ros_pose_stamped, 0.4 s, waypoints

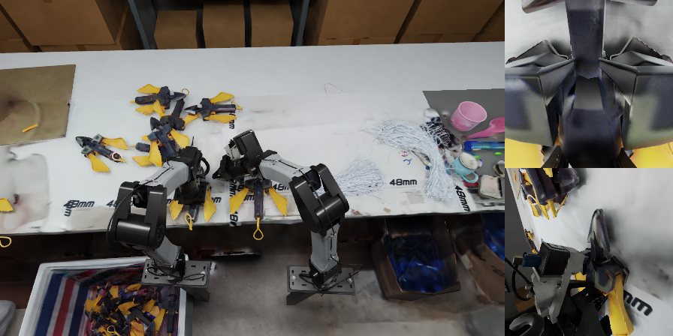R 308 129 89, 0 79 -61, -2 -61 -79, 0. L 237 201 17, -2 -1 -100, -1 -100 1, 35. Camera -154 -6 969, 49 1 -87, 4 -100 1
right_pose: {position: {x: 0.3081, y: 0.1291, z: 0.0890}, orientation: {x: -0.897, y: 0.007, z: 0.002, w: 0.442}}
right_gripper: {position: 0.0000}
left_pose: {position: {x: 0.2367, y: 0.2011, z: 0.0173}, orientation: {x: 1.000, y: -0.004, z: -0.009, w: 0.004}}
left_gripper: {position: 0.0352}

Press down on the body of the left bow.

right_pose: {position: {x: 0.3028, y: 0.1496, z: 0.0563}, orientation: {x: -0.897, y: 0.005, z: 0.001, w: 0.442}}
left_pose: {position: {x: 0.2356, y: 0.2034, z: 0.0153}, orientation: {x: 1.000, y: -0.004, z: -0.009, w: -0.001}}
left_gripper: {position: 0.0000}
